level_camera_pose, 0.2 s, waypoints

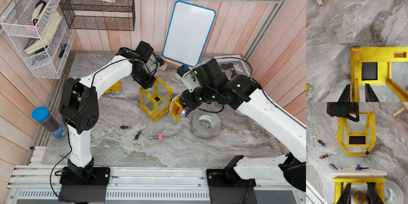R 133 580 395, -39 81 44, 76 1 65, 20. L -1 687 540, 33 91 25, 65 -2 -76, 20. Camera 839, 2 84 54, 100 -2 0
R533645349461581544576501565020 L500672385533591525565498424020

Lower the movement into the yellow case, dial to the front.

R533645349461580545576501565000 L500670386532590530566501425021
